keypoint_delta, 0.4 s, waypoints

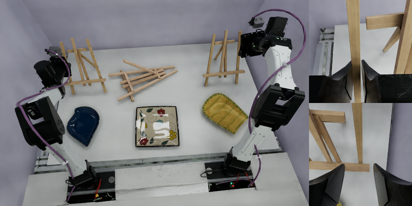R 432 673 635, -6 67 74, 99 -8 15, 50. L -456 737 616, -2 23 97, 100 3 1, 12. Camera 884, -1 88 47, 100 1 0

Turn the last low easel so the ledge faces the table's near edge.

R500500500496500499504499501 L499499500537501500462499500
